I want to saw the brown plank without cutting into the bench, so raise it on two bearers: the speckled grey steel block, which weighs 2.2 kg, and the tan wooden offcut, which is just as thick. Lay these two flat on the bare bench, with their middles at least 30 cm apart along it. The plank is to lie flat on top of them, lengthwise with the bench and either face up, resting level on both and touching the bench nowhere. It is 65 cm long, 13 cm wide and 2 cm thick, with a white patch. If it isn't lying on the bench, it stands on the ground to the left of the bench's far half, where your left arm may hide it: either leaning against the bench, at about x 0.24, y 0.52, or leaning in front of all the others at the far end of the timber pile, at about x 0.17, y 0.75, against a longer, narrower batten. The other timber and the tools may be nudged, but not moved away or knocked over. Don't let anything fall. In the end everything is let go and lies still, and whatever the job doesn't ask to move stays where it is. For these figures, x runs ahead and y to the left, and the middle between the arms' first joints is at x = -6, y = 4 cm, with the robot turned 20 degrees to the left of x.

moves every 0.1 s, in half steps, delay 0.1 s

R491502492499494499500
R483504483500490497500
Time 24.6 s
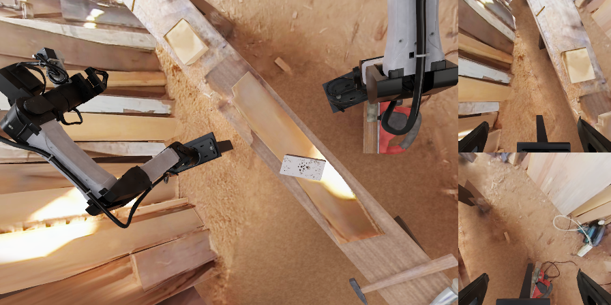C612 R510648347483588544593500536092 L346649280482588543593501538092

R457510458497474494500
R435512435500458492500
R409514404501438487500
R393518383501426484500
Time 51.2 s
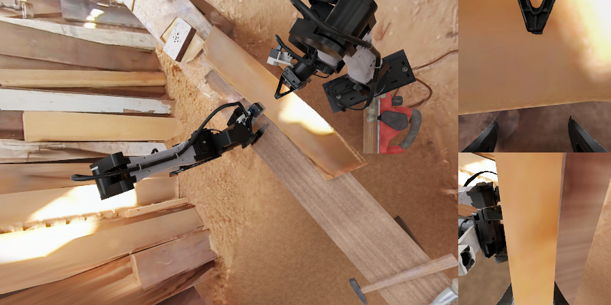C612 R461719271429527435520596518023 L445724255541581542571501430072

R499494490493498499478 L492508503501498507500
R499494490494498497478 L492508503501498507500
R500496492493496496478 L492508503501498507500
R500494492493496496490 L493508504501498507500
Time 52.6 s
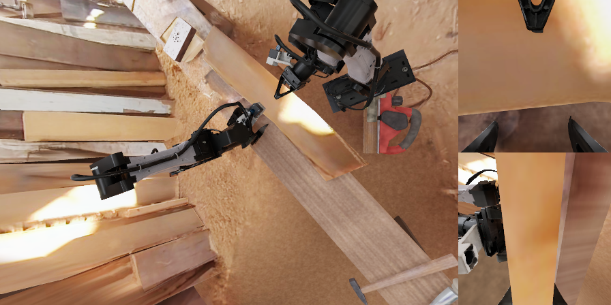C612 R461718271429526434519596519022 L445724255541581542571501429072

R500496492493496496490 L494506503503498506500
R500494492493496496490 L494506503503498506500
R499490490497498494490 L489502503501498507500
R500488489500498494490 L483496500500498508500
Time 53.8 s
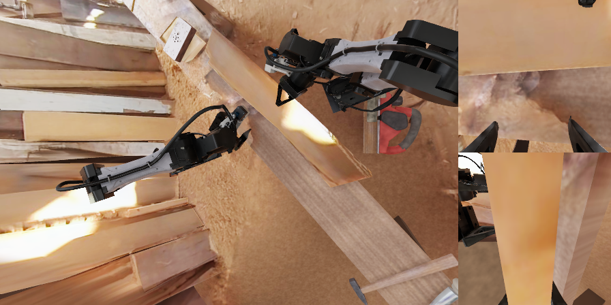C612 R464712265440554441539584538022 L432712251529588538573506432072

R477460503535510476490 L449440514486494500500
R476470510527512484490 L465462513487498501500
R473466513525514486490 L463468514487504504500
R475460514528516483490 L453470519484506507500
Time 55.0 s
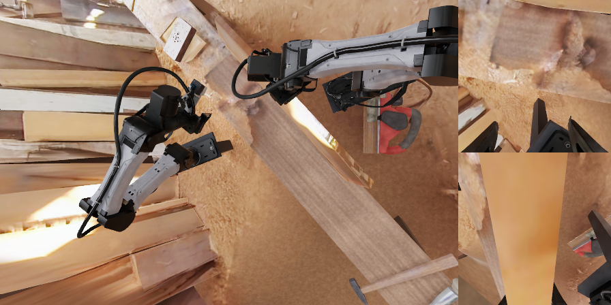C612 R470701270479595476572532561021 L404695263514595526581504442072

R444412582516514515490 L455472523486510506500
R449428582514512514490 L459472524489510503500
R454442586516510513490 L463476528489510503500
R454448589513508513490 L465478530489510503500
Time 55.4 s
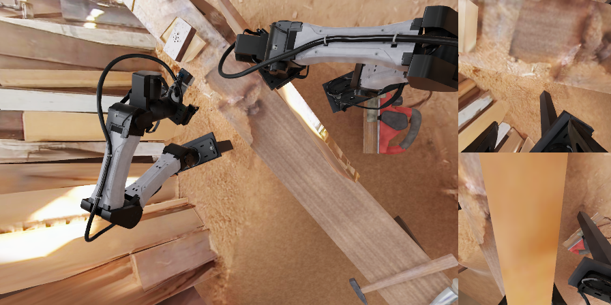C612 R467695281482597483579525555021 L396690268510597520582504442072

R452452596513508513490 L466478534489508503500
R457452570513504515490 L480486523492508500500
R458452571514502514490 L485492530490506499500
R459452578513504513490 L485494538489504500500
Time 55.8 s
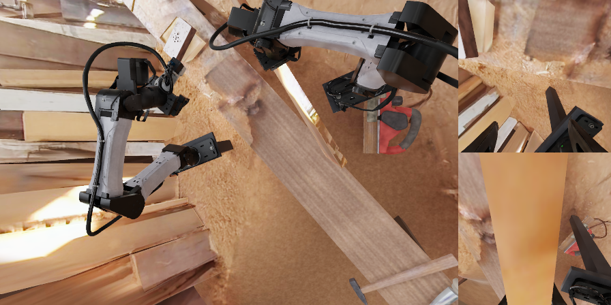C612 R465694293485598487584519551021 L390688274507598517581504441072

R455454596514508511490 L479494552487502501500
R461454577516506513490 L487496533490502501500
R464454579517506511490 L486496537490502501508
R464456585516506510490 L483494545490500501508
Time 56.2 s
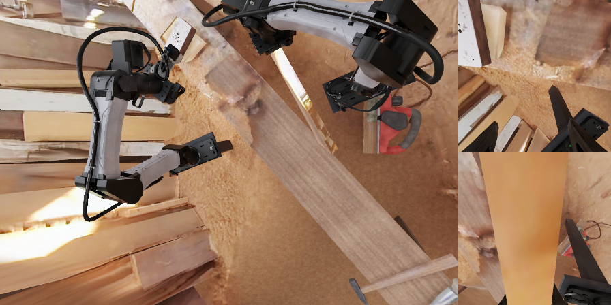C612 R463694303488599490587515547021 L387687282506599513581503441074

R461458602517510508490 L478498560489500503505
R466458582518508510490 L483502537489500503500
R471456584518508507490 L482500541490500504505
R471454589518508507490 L478496557490500504505
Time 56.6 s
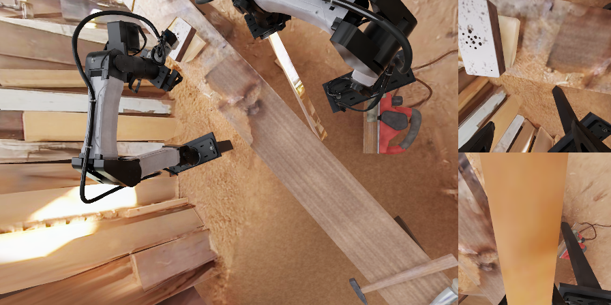C612 R460695313492599492590511543021 L385686291504599510581503442081

R468456589518508507490 L478500560490498504500
R474456578520506508490 L473504561487498504505
R479454564520504508490 L473502564486498506505
R480452551517502511490 L475502560489498506500
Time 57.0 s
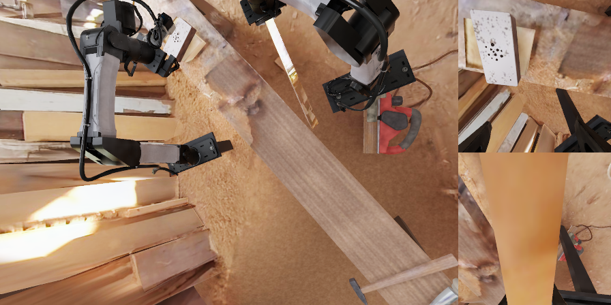C612 R458695323494600495591507540021 L381685301501600506582503443087

R482454541516502513490 L478512557490498504500
R485454535514502511490 L480516548490500504500
R485454530514500511490 L483518545490500501500
R485454530516500513490 L487518527490500501500
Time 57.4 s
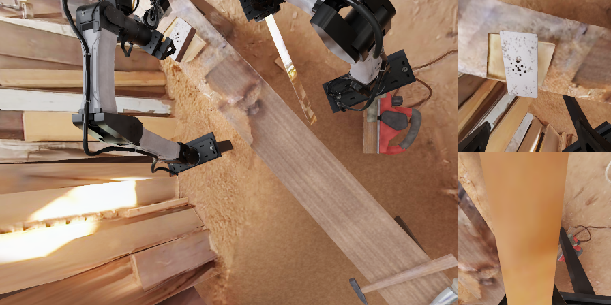C612 R457695324495600495592506539021 L378685313498600504582504443088

R485454530516500513490 L492520520492500500500
R485454530516502513490 L493520516492500500500
R485454530516502513490 L494522517492500500500
R485454530516502513490 L494524511492500500500
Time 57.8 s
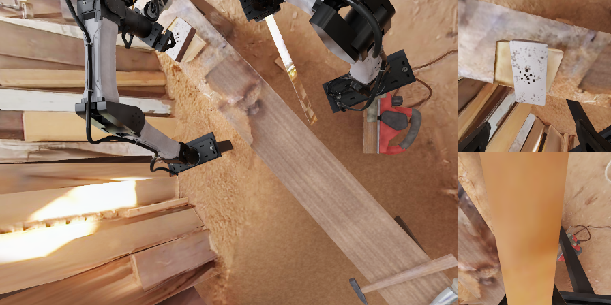C612 R457696324496600495592506539021 L377687318497600504582505443088

R485454530516502513490 L496522510492500500500
R485454530516502513490 L496518507493500499500
R487456527514502511490 L496520507493500499500
R493466518511500508490 L497522506492500497500
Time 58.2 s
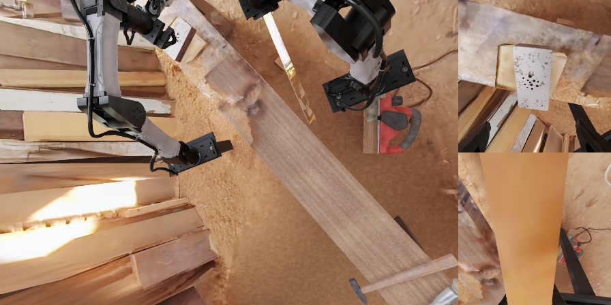C612 R456693326493600497592507539021 L377689320496600503582505443088

R497476508506500506490 L497520506492500497500
R499482504504500504490 L497518503493500499500
R497482503504500504490 L497514497493500499500
R497482503506500506490 L496512496493500499500
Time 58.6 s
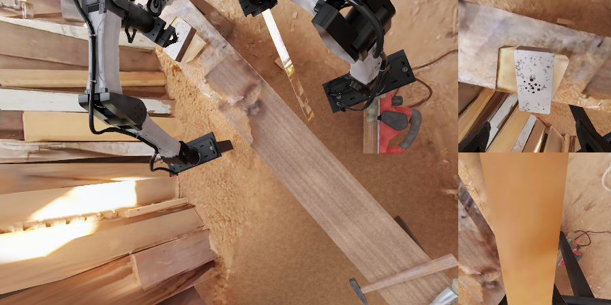C612 R456692328493600499592507539021 L377690321496600502582504443089

R497482503504500507490 L499512496493500499500
R497482503503500506490 L497512497493500499500
R497482503503500506490 L497512497493500499500
R497482503503500506490 L497512497493500499500
R497482503504498504490 L497514494493500499500
R497482503504498504490 L497514494493500499500
R497482503506498506490 L497512494493500499500
R496482501504500507490 L497510494493500499500
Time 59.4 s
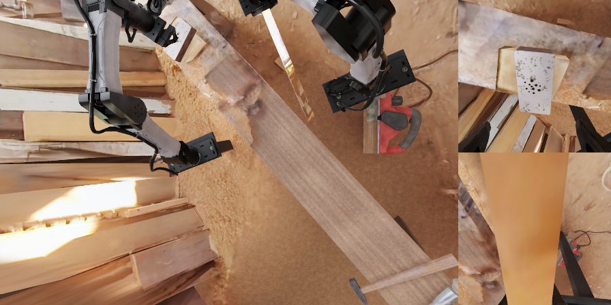C612 R456692328493600499592507539021 L377690321496600502582504443089

R496482501503500506490 L497510494493500499500
R496482501503500506490 L497510497
R496482501503500506490 L497508497
R497482503503500506490 L497508497
R497482503506500506490 L497508494
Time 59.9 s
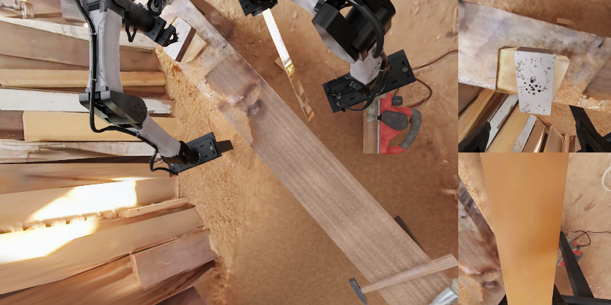C612 R456692328493600499592507539021 L377691321497600502582504443089

R497482503506500506490 L497508494
R497482503504500504490 L497508494
R496482501503500506490 L497508494
R496482501503500506490 L497508494
R496482501503500506490 L497508494
R496482501503500506490 L497516494
R496482501503500506490 L497526497
R497482503504500504490 L497552494496502496500
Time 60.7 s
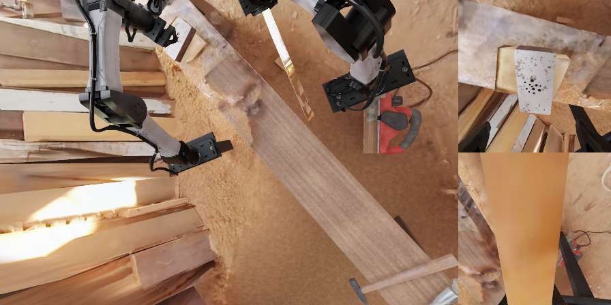C612 R456692328493600499592507539021 L377691321497600501582503443089

R497482503506500506490 L499578490493504496500
R497482503503500506490 L498598482489506494500
R496482501503500506490 L501604482490506493500
R496482501503500506490 L504600482489506492500
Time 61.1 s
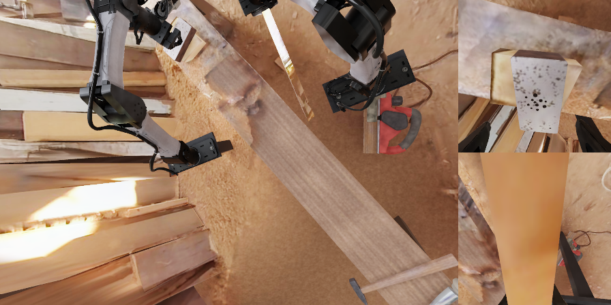C612 R456692328493600499592507539021 L375702322497600501581503442089

R497482503504500504490 L506592480489504492500
R497482503504500504490 L507566482491502492500
R497482503503500506490 L508544483493502493500
R496484501503500506490 L508526486494502494460
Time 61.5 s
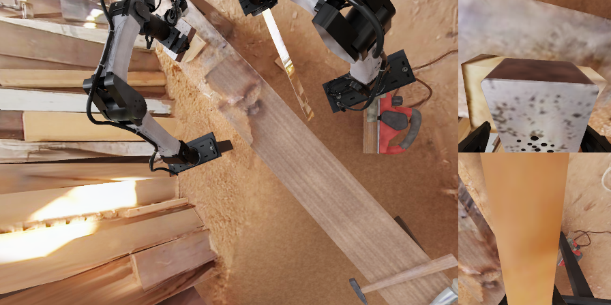C612 R456692328493600499592507539021 L375714321498600499580501441089

R496484501503500506490 L507520487494502494460
R497484503504500504490 L507520487496500496460
R497484503504500504490 L501518493497500500460
R496484501503500506490 L500518492497500500460
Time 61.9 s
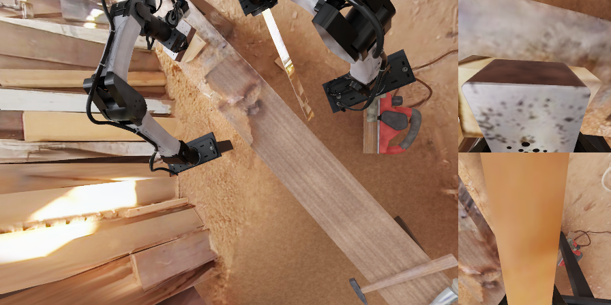C612 R456692328493600499592507539021 L376715320501600498580498440062

R496484501503500506490 L500518492497500500460
R497484500503500506490 L499476510510500501490
R497484503504500504490 L496434530524500501490
R497484503504500504490 L500406528528500503490
R496484501503500506490 L503378528531500503490
R496484501503500506490 L524368507528502503490
R497484500503500506490 L547358487528502500490
R497484503504500504490 L580366459528504500490
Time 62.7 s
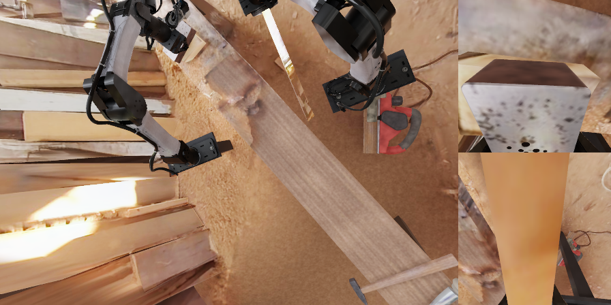C612 R456692328493600499592507539021 L376714319500600495580497440062

R497484503504500504490 L617376433531508497490
R496484501503500506490 L644388414530510493490
R496484501503500506490 L651400413531508489490
R497484500503500506490 L647412414531504486490
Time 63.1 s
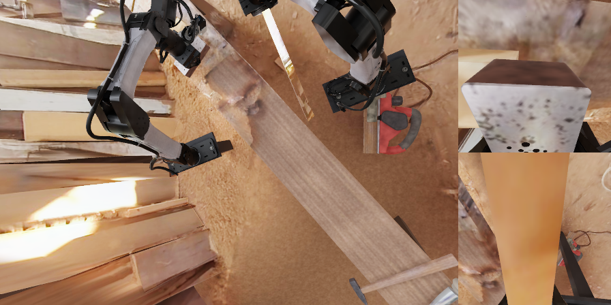C612 R456692328493600499592507539021 L392712303497599490575496434062

R496484501504500504490 L638422412530500487490
R496484501504500504490 L634432407525498489490
R496484501503500506490 L631438402521498487490
R497484500503500506490 L628446405520496486490
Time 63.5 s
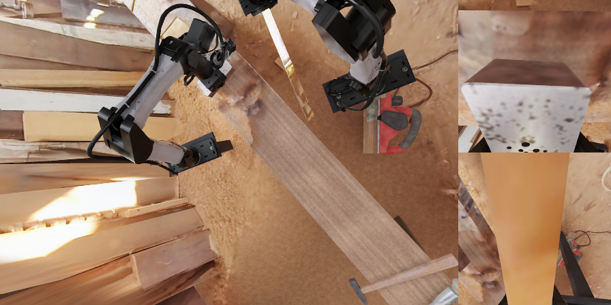C612 R456692328493600499592507539021 L413713285495599491569497428062

R497484500503500506490 L627450409521494484490
R497484503504500504490 L611464422520490483490
R497484503504500504490 L597474433518488482490
R496484501503500506490 L569486456517486483490
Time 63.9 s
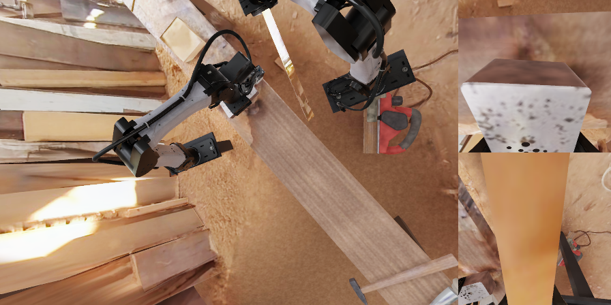C612 R456692328493600499592507539021 L431717268493599492565498424062

R496484501503500506490 L548496471514488486490
R496484501503500506490 L528504489511488489490
R497484503504500504490 L517510497510490490490
R497484503504500504490 L511508497508494491490
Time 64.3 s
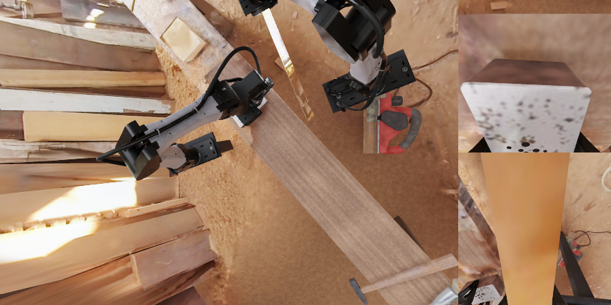C612 R456692328493600499592507539021 L436722262495600494567499426062

R497484503503500506490 L506512494507496490490
R497484500503500506490 L503516492506496491490
R497484500503500506490 L500518489503496494490
R497484503504500504490 L501518490
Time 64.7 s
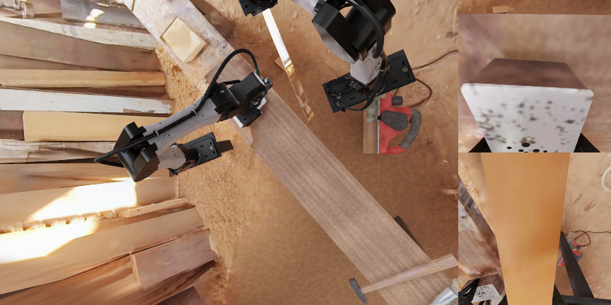C612 R456692328493600499592507539021 L436723262498600496568499426062

R497484503504500504490 L501518490
R496484501503500506490 L500518489
R496484501503500506490 L500518489
R496484501503500506490 L501518490
R496484501504500504490 L500518489
R497484503504500504490 L500518489
R496484501503500506490 L500518489
R497484500503500506490 L501518490
R497484500503500506490 L500518489
R496484501504500504490 L500518489
R496484501504500504490 L500518489
R496484501503500506490 L500518489
R496484501503500506490 L501518490501496499531
R496484501503500506490 L501518490501496499531
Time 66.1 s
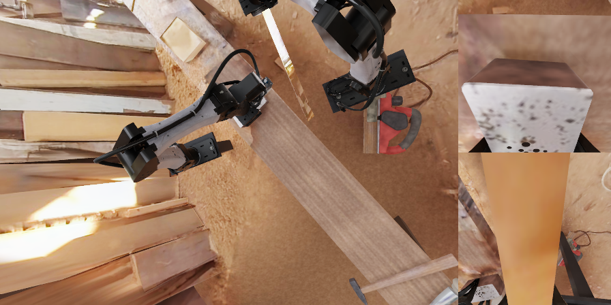C612 R456692328493600499592507539021 L437723262499600497568499427064

R496484501503500506490 L499514487500496500525
R497484503504500504490 L491512480
R497484503504500504490 L491512480
R496484501503500506490 L491512480
